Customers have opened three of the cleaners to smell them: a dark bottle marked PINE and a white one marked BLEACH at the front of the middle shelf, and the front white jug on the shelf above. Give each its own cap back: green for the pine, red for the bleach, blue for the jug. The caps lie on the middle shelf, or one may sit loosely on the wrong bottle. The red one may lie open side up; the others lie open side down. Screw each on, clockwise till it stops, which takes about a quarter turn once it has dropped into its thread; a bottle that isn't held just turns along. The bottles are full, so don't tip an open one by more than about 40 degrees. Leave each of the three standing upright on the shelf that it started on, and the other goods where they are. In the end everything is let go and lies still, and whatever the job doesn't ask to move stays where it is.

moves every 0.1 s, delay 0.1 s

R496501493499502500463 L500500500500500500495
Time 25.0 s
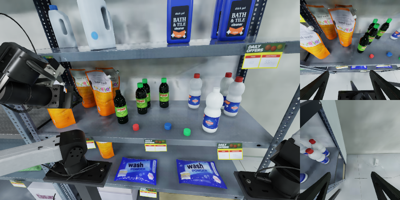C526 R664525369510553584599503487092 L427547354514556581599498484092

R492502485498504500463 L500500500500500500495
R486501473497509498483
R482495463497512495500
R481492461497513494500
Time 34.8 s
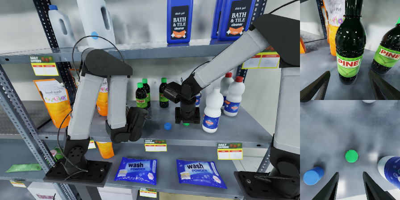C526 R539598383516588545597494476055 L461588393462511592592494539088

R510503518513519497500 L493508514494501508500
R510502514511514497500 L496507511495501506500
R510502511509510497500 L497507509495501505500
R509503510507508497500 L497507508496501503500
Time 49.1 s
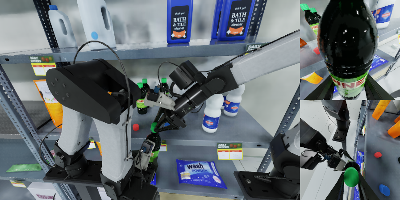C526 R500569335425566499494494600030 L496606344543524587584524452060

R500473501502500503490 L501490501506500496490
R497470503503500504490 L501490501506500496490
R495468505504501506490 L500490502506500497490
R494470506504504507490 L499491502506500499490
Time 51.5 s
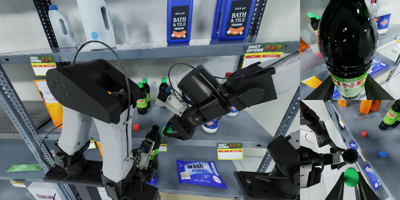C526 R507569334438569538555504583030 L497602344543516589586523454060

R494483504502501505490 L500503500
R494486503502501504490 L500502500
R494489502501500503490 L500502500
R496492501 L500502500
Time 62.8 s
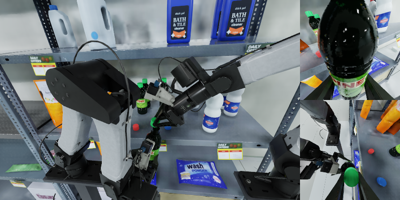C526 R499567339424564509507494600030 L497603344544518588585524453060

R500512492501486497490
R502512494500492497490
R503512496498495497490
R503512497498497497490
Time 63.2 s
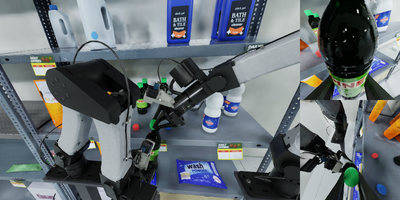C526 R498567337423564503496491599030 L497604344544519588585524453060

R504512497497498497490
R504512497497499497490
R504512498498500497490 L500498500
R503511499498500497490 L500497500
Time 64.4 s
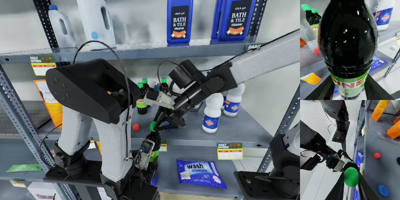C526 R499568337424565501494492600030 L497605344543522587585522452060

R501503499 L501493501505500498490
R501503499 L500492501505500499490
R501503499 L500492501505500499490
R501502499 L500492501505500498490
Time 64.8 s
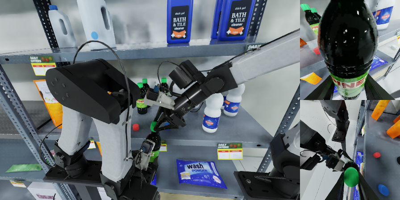C526 R499569337424565501495492600030 L497605344543523587585522452060

R501502499 L500491501506500498490
L500491502506500498490
L500490502506500498490
L500490502506499498490
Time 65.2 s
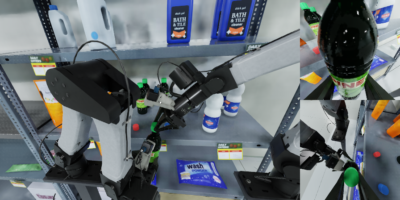C526 R500570337425566501495492600030 L497606344544524587585522451060

L498489503507499498490
R501492499 L501488502506499495490
R502484499 L502489501505499493490
R501477499 L502488501506499494490
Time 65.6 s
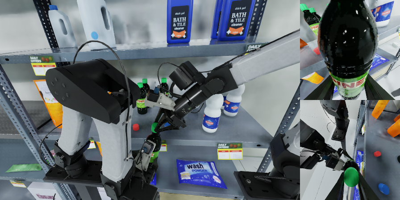C526 R500570336425567501495493600030 L496606344543525587584526452060

R498471500501499504490 L502488501506500494490
R496469501502499505490 L500489502506500495490
R495468502503499506490 L496490504507500499490
R495472502503502506490 L494491505508500501490
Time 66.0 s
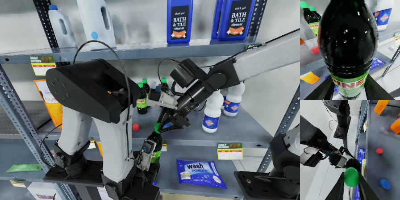C526 R503569335428570499495496600030 L498605343544523587585519452060

R495473503503505507490 L495492504507500501490
R497475503501513508490 L497493503506500501490
R499478502500519508490 L499495501504500501490
R502482501499524507490 L499498501
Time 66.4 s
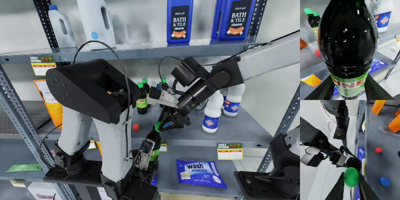C526 R503567334428569503501497600030 L497604344544519588585522453060

R504484503499526507490
R504484505498528507490
R505485506498529507490
R503484508499523507490
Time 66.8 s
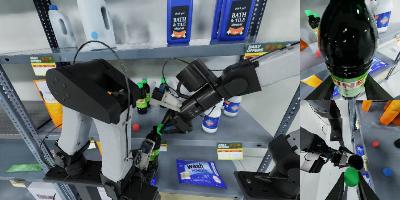C526 R504568332429568517524500597030 L497603344544518588585523453060

R504485509499523507490
R504485509499524507490
R502485507500520507490
R502484507500519507490
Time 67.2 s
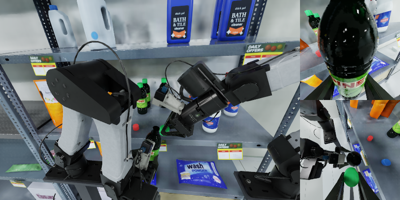C526 R506568333434569530542502591030 L497604344544518588585524453060

R502483506500518507490
R500482505500514508490
R498479507501510508490
R497479507502506508490
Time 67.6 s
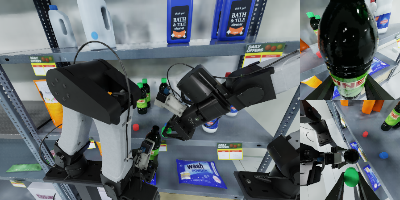C526 R507570334438570536553503585030 L497603344544516588585524454060

R496478505503503508490
R495478504503502508490 L500502500
R494478504503502508490 L500502500
R494480503502501507490 L500502500
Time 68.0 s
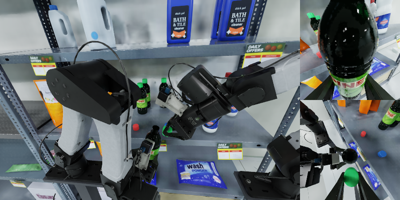C526 R507568335438568539556504583030 L497602344544516589585524454060

R495484502502501505490 L500502500
R495487501501500504490 L500502500
R495489501501500503490 L500502500
R495491501 L500502500
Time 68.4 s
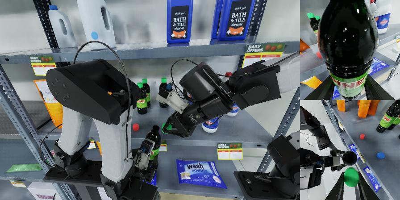C526 R507567335437566540556504583030 L497602344544516589585524454060

R496492501 L500502499
R497495500 L500502499
R499498500 L501502499
L501502499
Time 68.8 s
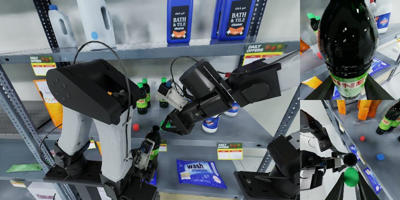C526 R506564335435565540556505583030 L497602344544516589585525454060

L501502499
L501502499
R495497504 L501502499
R490495508 L502502499
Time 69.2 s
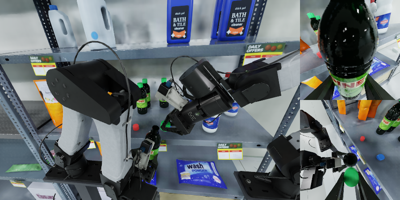C526 R506564335435564540556505583030 L497603345544516589585524454060

R485498511 L502502499
R485504513
R490508509
R494510504501491497490
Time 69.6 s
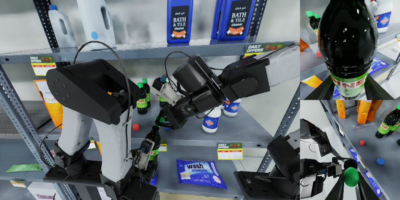C526 R501562339435563542557505582030 L497603344544517588585524453060

R497511500502483497490
R498514498503477496490
R500520494503473494490
R501524490503470493490
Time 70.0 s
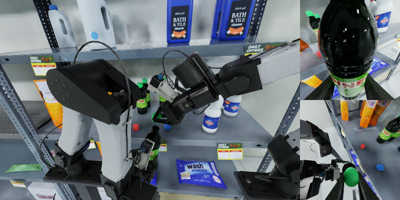C526 R500560341430561537548503587030 L497603344544518588585524453060

R502528488503469492490
R502529486503468492490
R501527486503468493490
R500525486503468494490
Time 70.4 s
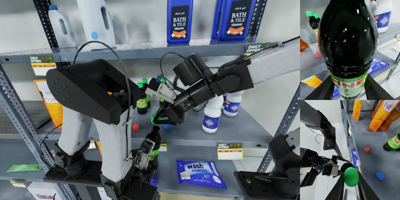C526 R499564340425563520522495597030 L497603344544518588585524453060

R499522486503469495490
R498514487502476497490
R499509489501484499490 L500498500
R501508492499490499490 L500497500
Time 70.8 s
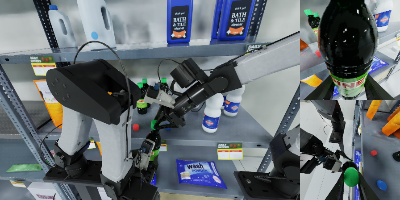C526 R499567338424565507502492600030 L497604344544519588585524453060

R502509494498494498490 L500497500
R502509495497495498490 L499497501
R502509496497496498490 L500497500
R502509497497497498490 L499498501
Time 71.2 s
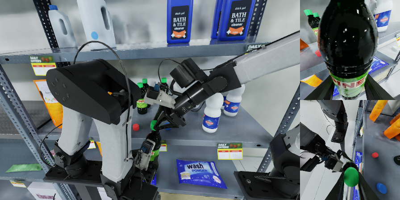C526 R499567337423564503496491599030 L497604344544519588585524453060

R503509497497498498490 L500498500
R503508498498500498490 L500497500
R503507498 L500496500
R503507499 L501496500
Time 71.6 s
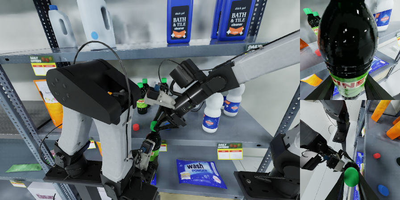C526 R499568336423564500494492600030 L497604344543520588585524453060

R503507499 L501496500
R502506499 L501496500
R503506499 L501496500
R502506499 L501496500
R502506499 L501496500
R502506499 L501495500
R502505499 L501495500502500498490
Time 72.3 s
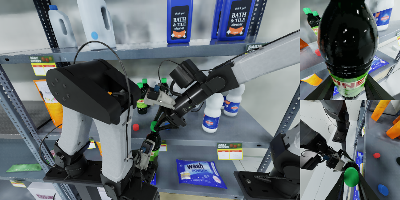C526 R499568336424565501495492600030 L497605344543521588585524453060

R502504499 L501494501503500498490
R501503499 L501493501503500498490
R501502499 L499492501505500499490
R501501499 L498492502505499499490
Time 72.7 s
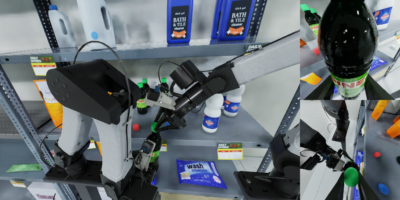C526 R500569336424565501495492600030 L497605344543523587585523452060

L499491502505499497490
L503491500503500494490
L503491500504500495490
L499490502506500498490
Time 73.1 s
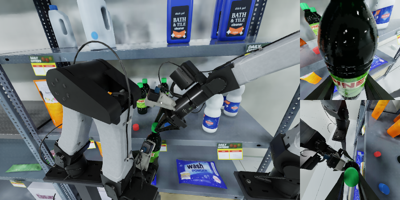C526 R500569336424565501495493600030 L497606344543523587585522452060

L498490503507500499490
R501493499 L498490503507500499490
R502486498 L498490503507500499490
R502479498 L498490503507499499490
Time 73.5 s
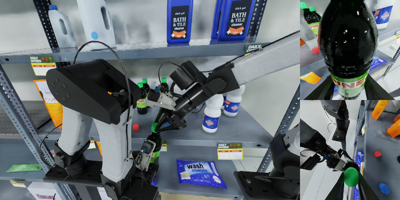C526 R500569336425566501495493600030 L497606344543524587585522452060

R499472500 L499489503507499498490
R497469502503499504490 L500489502505499495490
R495467504504499506490 L502490501505499494490
R494469504504502507490 L501491501504500496490
